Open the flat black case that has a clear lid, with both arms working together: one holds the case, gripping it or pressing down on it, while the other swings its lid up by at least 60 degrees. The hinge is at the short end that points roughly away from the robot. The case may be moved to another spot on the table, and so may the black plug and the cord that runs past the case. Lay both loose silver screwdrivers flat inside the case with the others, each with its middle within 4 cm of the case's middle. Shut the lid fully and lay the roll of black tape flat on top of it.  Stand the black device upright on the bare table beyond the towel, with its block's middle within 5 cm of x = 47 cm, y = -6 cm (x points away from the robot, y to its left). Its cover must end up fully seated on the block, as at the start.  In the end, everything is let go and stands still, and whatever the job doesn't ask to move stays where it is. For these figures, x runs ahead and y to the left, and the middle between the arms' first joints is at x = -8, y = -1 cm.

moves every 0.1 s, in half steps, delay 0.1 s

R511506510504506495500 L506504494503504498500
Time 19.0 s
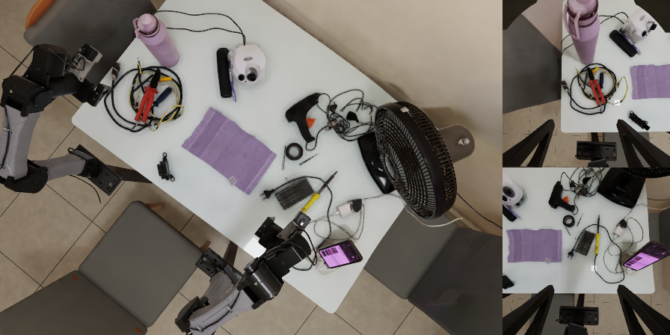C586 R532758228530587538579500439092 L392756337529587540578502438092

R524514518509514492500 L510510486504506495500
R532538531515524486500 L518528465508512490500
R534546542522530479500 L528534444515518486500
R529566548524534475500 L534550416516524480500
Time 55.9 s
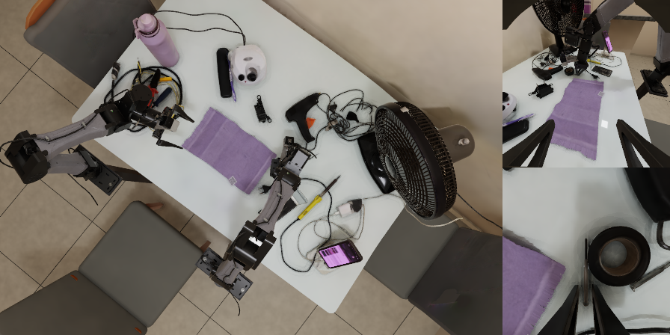C586 R536832280503595530599501489019 L455784300586536463461498408091

R499506498500500500492
R498506497498500501493
R497506495497500502495
R494504494497500502495
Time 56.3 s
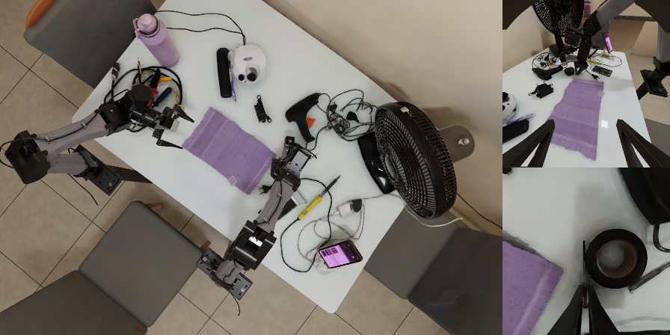C586 R537832281504595532599500488008 L455784300586536463461498408091

R494506494497500502495
R496506493497500502495
R496506493497500502495
R492496491495500503506
R489488486493500504500
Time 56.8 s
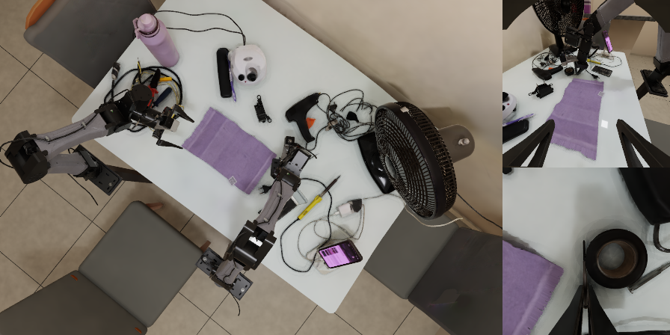C586 R537832281504595532599500488007 L455784300586536463461498408091

R485470488493500504500
R481454486491502504500
R485438495494502502500
R492424513502500496500
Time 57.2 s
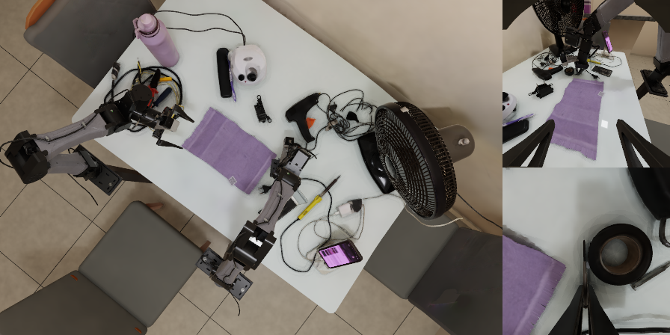C586 R536832279501596529599502489007 L455784300586536463461498408091

R499426520507500493500
R505430526511502491500
R506434524512502490500
R509436525512502490500
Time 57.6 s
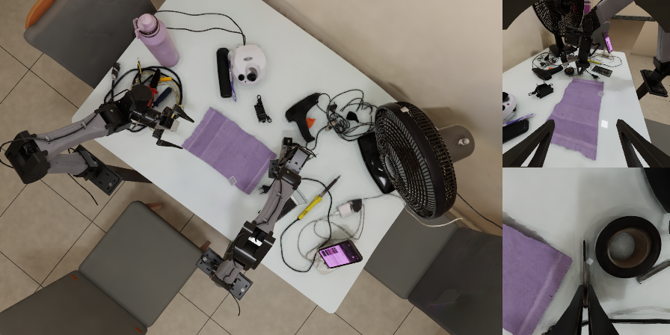C586 R534831278499597525599504489007 L455784300586536463461498408091

R510434527514502489500
R510434527514502489500
R511438524512502490500
R509452518511502491500
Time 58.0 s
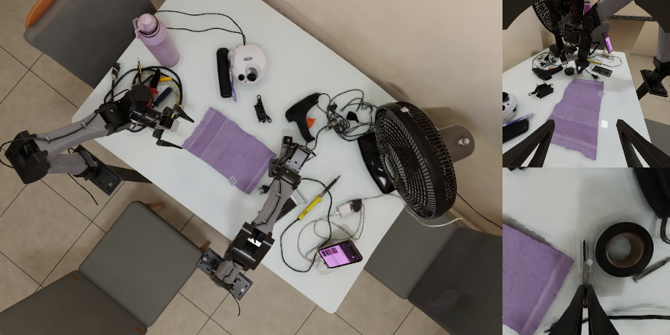C586 R534827280500596527599503489007 L455784300586536463461498408091

R507476507504502495500
hold
R501510497
R499510498
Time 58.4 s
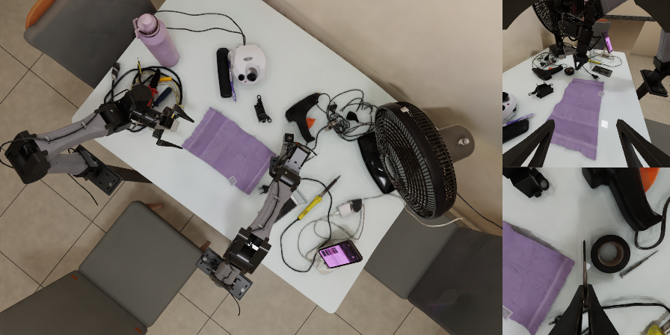C586 R535822281504595531599500488007 L455784300586536463461498408091

R500508500
R500508500
R500508500
R500508500
R500508500
R500508500
R500508500
R499510498
R499510498
R491506494503512501500
R485502491504524499500
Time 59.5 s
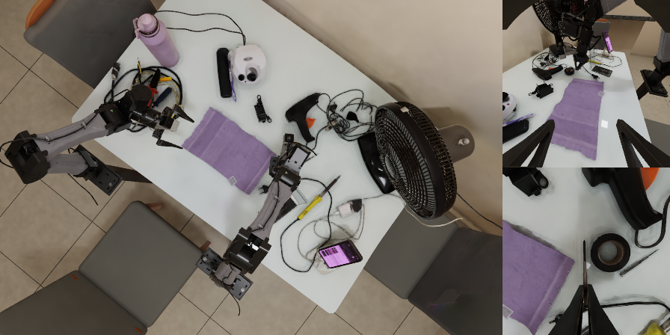C586 R535822281504595530599500488007 L455784300586536463461498408091

R460498464506546498500
R440480444511564495500
R426456427517570489500
R425444425521572484500
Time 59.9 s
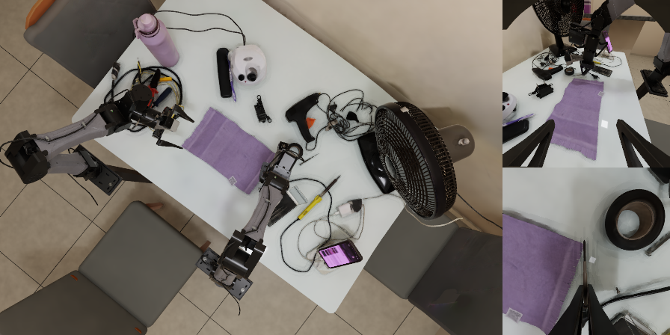C586 R525827272506597524595501470007 L455784300586536463461498408091

R451456422522564486500
R477476417518558488500
R522492409515554490500
R550500405515552490500
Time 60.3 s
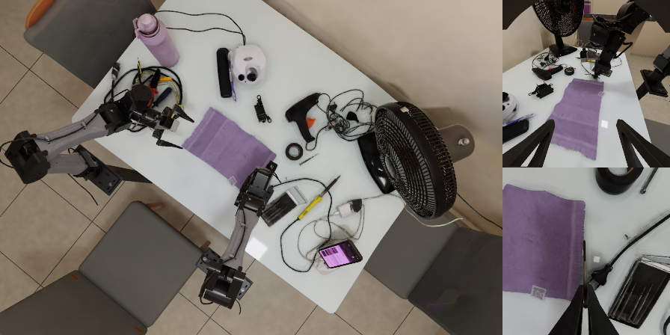C586 R514823258517595524584498446007 L455784300586536463461498408091

R567504409515550490500
R577506409517550489500
R561508432514540489500
R547512448512530490500
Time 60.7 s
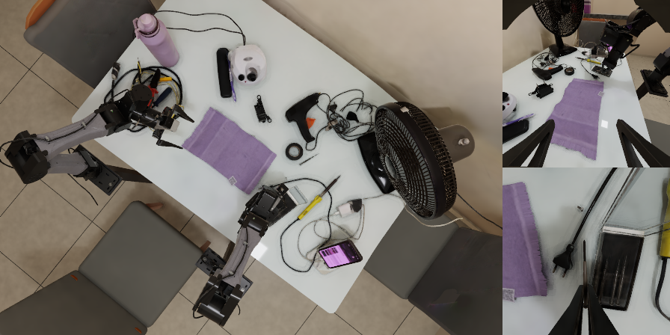C586 R521826242524595521568499427007 L455784300586536463461498408091

R530510469508518490500
R517510479506512491500
R513502487506508491500
R513498491506506491500
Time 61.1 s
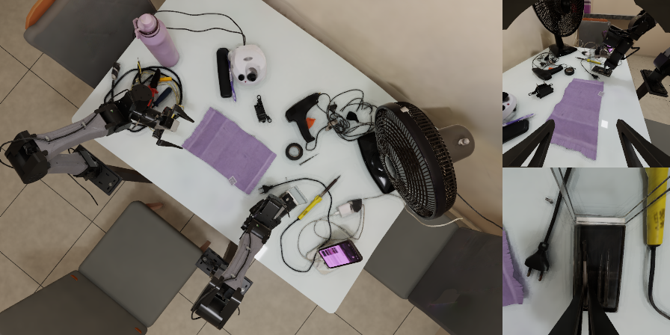C586 R524829237526595519563499422007 L455784300586536463461498408091

R515494493506506491500
R515492493506506491500
R516496495506506491500
R518500498508506490500
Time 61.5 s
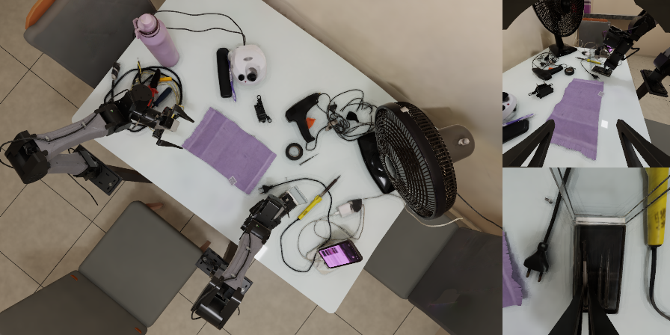C586 R524829237527594520562499422007 L455784300586536463461498408091

R514504496506506494500
R506510491502504496500
R503510491
R503508491
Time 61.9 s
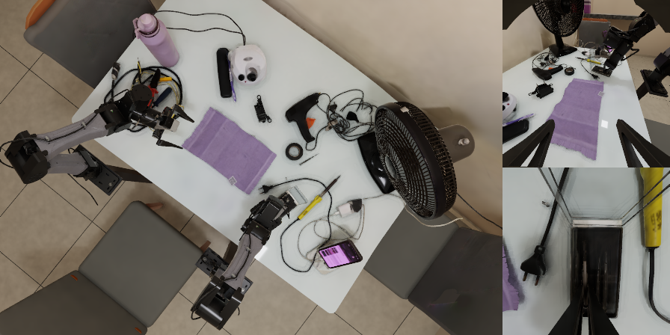C586 R525830237529594521561499421007 L455784300586536463461498408091

R503508491502504499514
R503506491502504499508
R501506490
R501506490
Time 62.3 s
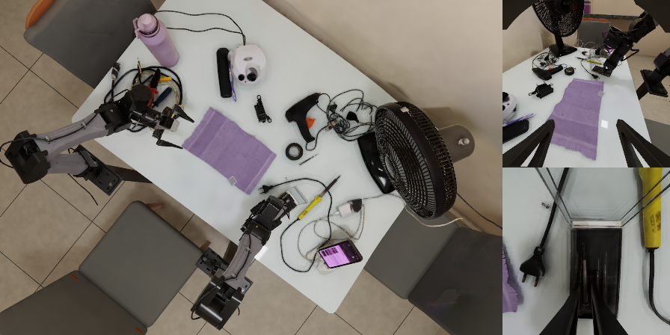C586 R525830237529593522561499421017 L455784300586536463461498408091

R501506490
R498506489
R498506489
R492498484493500504500
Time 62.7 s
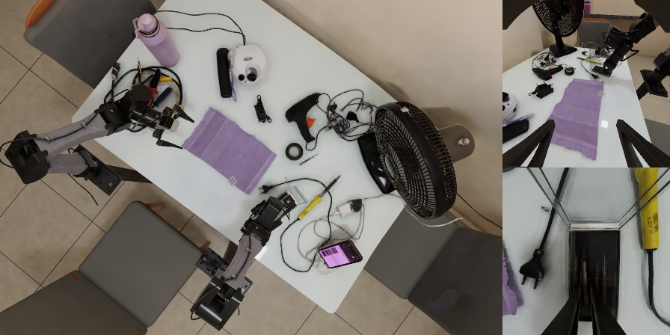C586 R526830237530592523560500420016 L455784300586536463461498408091

R487490480490502507500
R482464488491504504500
R480438499493508500500
R487408539499506491505
